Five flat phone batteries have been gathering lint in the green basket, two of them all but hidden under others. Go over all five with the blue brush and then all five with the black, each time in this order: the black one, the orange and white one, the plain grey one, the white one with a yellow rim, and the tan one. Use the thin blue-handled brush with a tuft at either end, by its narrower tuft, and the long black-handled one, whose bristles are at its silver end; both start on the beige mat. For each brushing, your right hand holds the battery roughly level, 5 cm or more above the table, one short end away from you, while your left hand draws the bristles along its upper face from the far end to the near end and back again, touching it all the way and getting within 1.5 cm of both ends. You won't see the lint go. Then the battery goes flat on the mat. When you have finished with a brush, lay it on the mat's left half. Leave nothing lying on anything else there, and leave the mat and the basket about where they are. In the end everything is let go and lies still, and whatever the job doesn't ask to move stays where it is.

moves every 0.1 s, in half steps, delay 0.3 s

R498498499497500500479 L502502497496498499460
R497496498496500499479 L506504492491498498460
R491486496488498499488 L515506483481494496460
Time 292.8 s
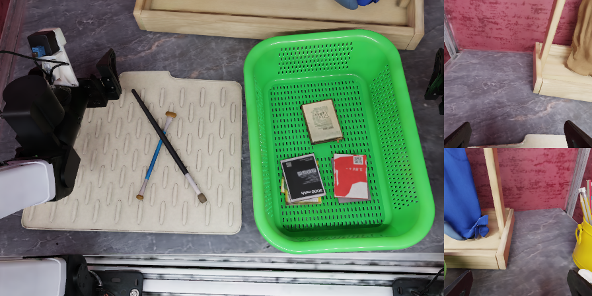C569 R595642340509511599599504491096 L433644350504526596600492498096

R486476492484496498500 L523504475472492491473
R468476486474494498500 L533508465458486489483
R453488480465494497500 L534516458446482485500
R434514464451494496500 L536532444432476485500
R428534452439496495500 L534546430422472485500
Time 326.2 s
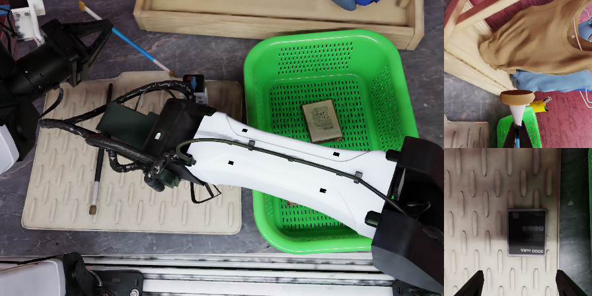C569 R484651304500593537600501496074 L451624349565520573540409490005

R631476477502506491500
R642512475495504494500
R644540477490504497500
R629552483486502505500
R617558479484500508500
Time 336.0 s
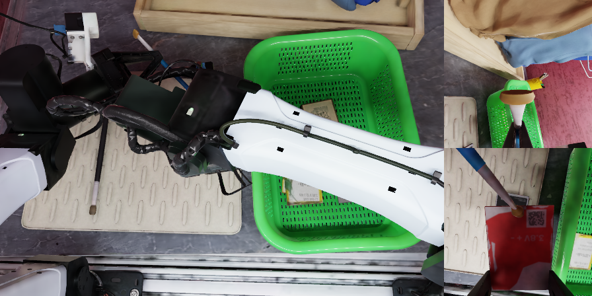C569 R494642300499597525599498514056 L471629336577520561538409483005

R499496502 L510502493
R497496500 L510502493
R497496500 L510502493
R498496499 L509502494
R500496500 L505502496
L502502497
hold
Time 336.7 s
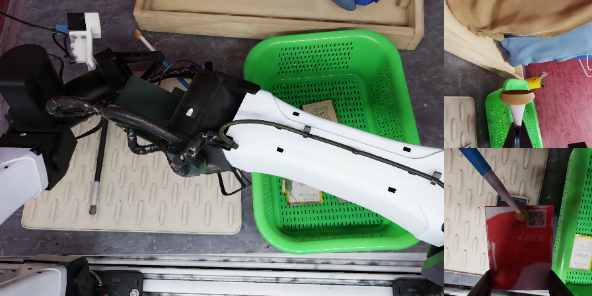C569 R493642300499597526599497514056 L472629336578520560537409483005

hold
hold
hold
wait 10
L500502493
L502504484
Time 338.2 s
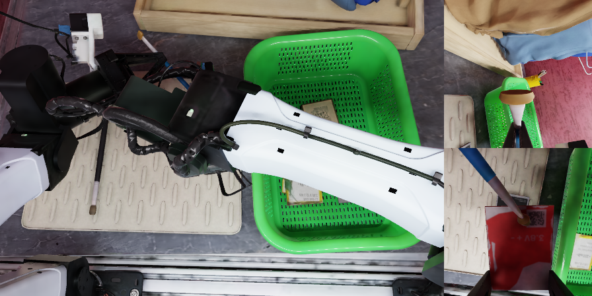C569 R493642300498597526599498514056 L472629335578520559537409482005

L505504469
R500496503 L510502455
R499496504 L511500448
R498496506 L508500449
R498496506 L505500456
R499498504 L504502464497494500495
L502504474497494500495
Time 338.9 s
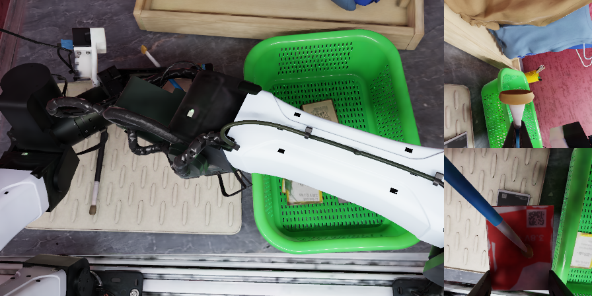C569 R493642299498597525599498514056 L474629328580519558536409480005

L499504482497494500495
L497506490496494502495
L498506493494494501495
L498506496494496501495
L497506498494496501495
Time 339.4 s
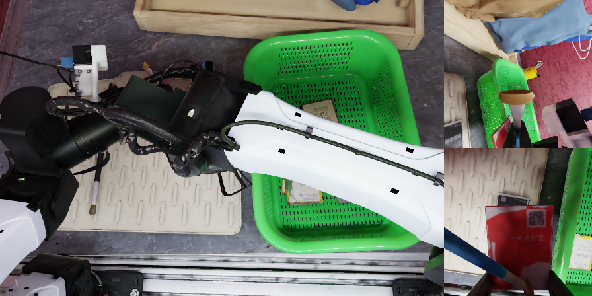C569 R493642300498596527599498514056 L476628321579518558536409479005

L496508499496496499495
L497508500496496499495
L497508500496496499495
L497508500
L497506500
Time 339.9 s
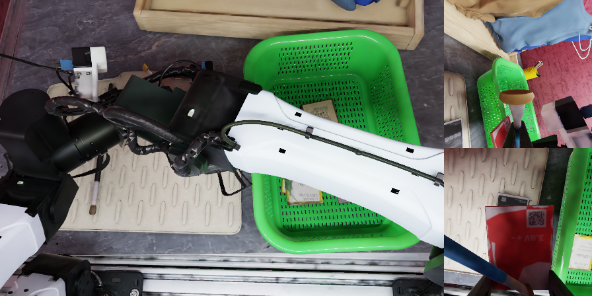C569 R493642300498596527599498514056 L476627320579518558537409479005

L497506500
L497506500
L500506500
L500504500
hold
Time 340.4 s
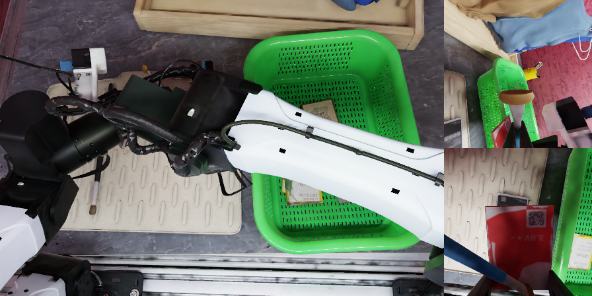C569 R494642300498596527599498514056 L476628320579518559536409481005

L499504502
L499504502
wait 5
L499500502
L499498504
L497500510
L496500519
L493496537
L491492553
R497498500 L486488569506498502495
R498496496 L482484579510494503495
R500496493 L476482587514490505495
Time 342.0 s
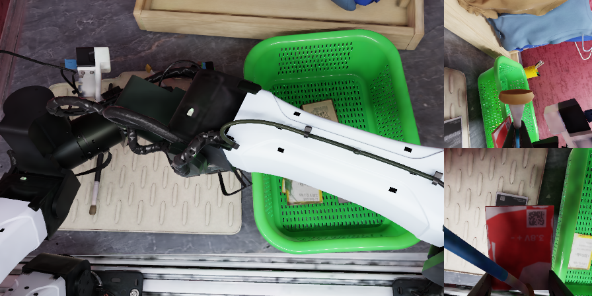C569 R494642300499597526599498514056 L477629321580520556535408483005

R504496491 L472480591518488506495
R507498490 L468478598521486505495
R507498490 L467476600522486507495
R507498490 L444466590521478508495
R508498493 L422454579521470508495
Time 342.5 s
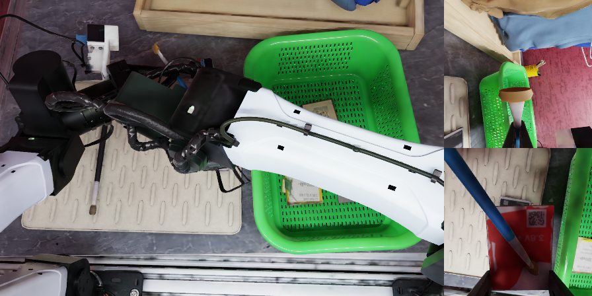C569 R493642302497596527599499513056 L477632330583522551533406488005

R505490506 L387450569520460507495
R506484522 L369450560517456507495
R503472547501506496490 L363442548516456502495
R501474563500508493490 L369432540519460501495
R500472592511512488490 L388424534522468501495
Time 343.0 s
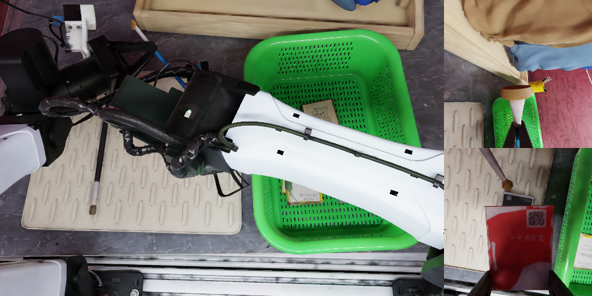C569 R491640300495596527599501515056 L465633344574525562538408491005

R503480607520514483490 L403424531522472501495
R506488604533514479490 L431424526522482501495
R509492599540514480490 L451426523522486501495
R514526585529514477490 L471426519522494501495
R510552582521512478490 L483428517522496501495
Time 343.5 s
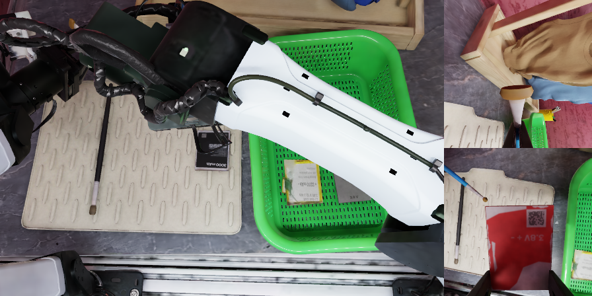C569 R485622313487592538599509511056 L441633348556527578540409503005

R506606569500510480490 L487428518522498501495
R505648558483508480490 L487428518523498502495
R500680544467506484490 L487428518523498502495
R495692531459504492490 L487428518522498501495
R494702518458502494490 L489434515522498501495
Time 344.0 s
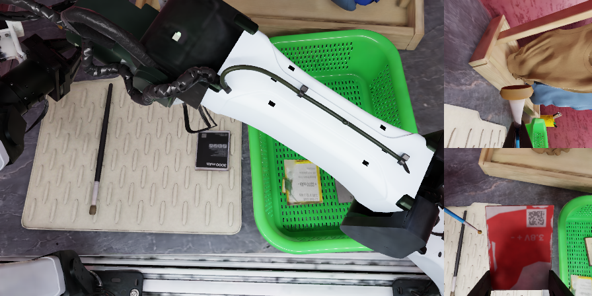C569 R485621324494585552600503507056 L438633349553528580540409505005

R495704511459500495490 L496450509516500499495
R495680511470500497490 L500474503508500499495
R496656509478500499490 L503492500
R500626510486502499490
R503606512490502500490
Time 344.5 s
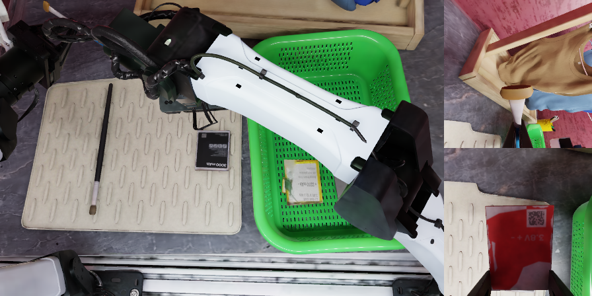C569 R486649327501594533600498504056 L436625351551521583542409497005

R508590513493502500490 L502502497
R515586511492502497490 L502502497
R516574509494502495490 L501504498
R515562511494502495490 L501504498
R516556509494502495490 L501506498
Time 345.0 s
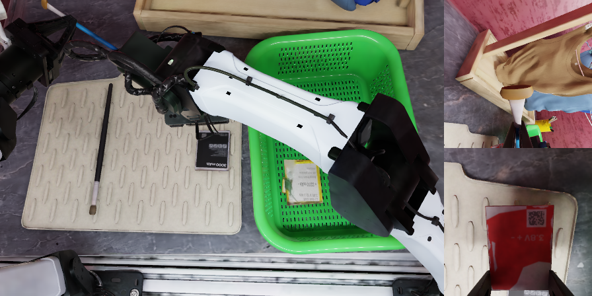C569 R484662327499596529600500505056 L436624351552520583541409496005

R520556507492502494490 L501506498
R521556505493502492490 L500506500
R524558505492502491490 L500506500
R524556505492502491490 L501506498
R521550505492502491490 L500504500
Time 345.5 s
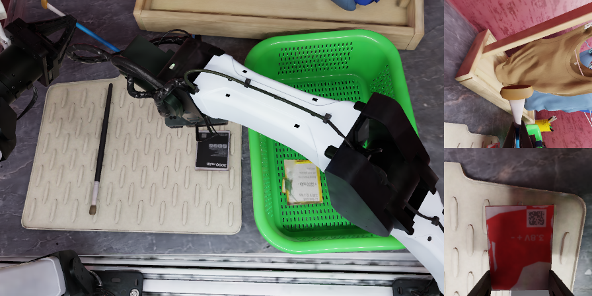C569 R483664327497595530600502505056 L436623351552520583541409496005

R513540502495502494490 L500504500
R507526498 L500506500
R501510496 L500504500
R497498498 L500504500
R497498498 L500504500
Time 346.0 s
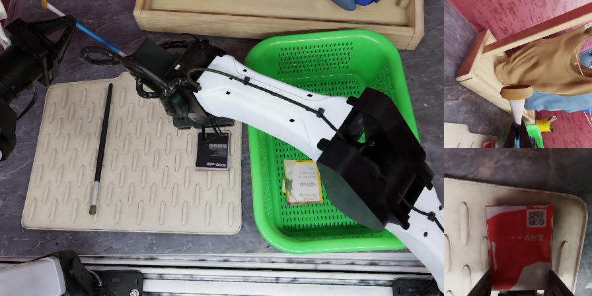C569 R486670328501596527600498503056 L436623351552520583541409496005

R497498498 L500504500
R497498498 L501504498
L501504498
hold
hold
R500498500499500502514
R500498500499500502513
R501498498500500500509
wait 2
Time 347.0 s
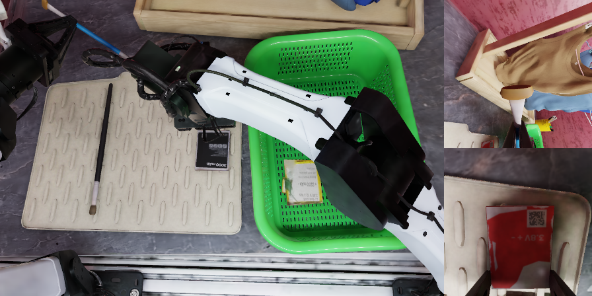C569 R486671328501596526600498503064 L436624351552520583541409496005

R503496500
R502496501
R503496500
R502484501
R502472501506500499500
R502436501513502499500
R499400504522502501500
R498350506532502504500
R493310510541502508500
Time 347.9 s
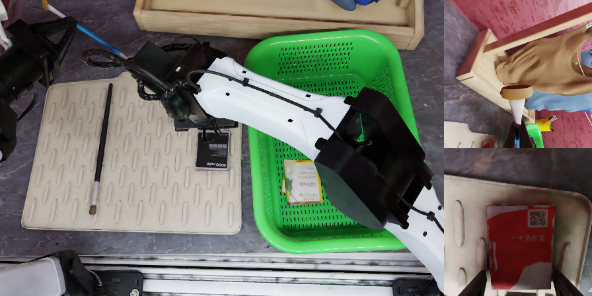C569 R486671328501597526600498503068 L436624351552520583541409497005

R504294508544504508500
R522302501542506506500
R555350483532508501500
R577392470521510498500
R604448453510510497500
